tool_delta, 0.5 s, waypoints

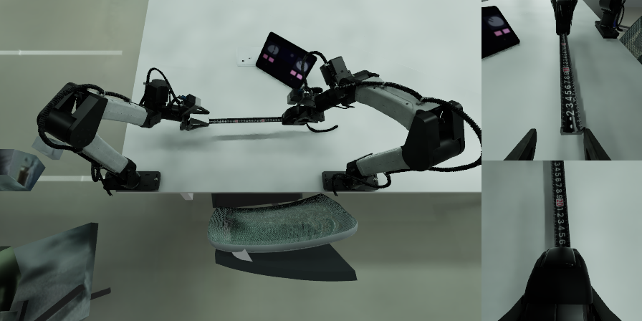R 201 742 423, -63 78 -1, 1 2 100, 43. L -129 769 425, 94 35 0, 0 -1 -100, 47. Camera 856, 0 95 32, 100 0 0

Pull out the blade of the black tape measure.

R504502498499501499457 L500502488499501501501
